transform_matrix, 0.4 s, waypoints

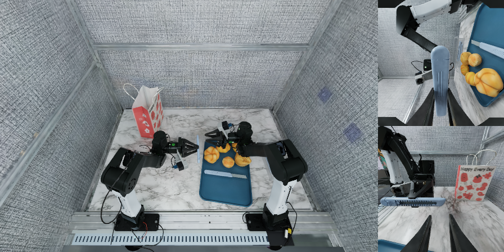R 354 -34 189, 0 100 -1, 100 0 -2, 31. L 289 26 189, -3 -100 0, 0 0 -100, 23. Camera -133 60 876, 63 0 -77, 0 -100 0
right matrix: 0.020 1.000 0.003 0.354 0.007 -0.003 1.000 -0.034 1.000 -0.020 -0.007 0.189; gripper: 0.031
left matrix: -1.000 -0.005 -0.028 0.289 0.028 0.002 -1.000 0.026 0.005 -1.000 -0.001 0.189; gripper: 0.023

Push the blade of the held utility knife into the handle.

right matrix: 0.017 1.000 0.009 0.334 0.007 -0.009 1.000 -0.030 1.000 -0.017 -0.007 0.188; gripper: 0.000
left matrix: -1.000 -0.002 -0.026 0.289 0.026 0.001 -1.000 0.026 0.002 -1.000 0.000 0.189; gripper: 0.000
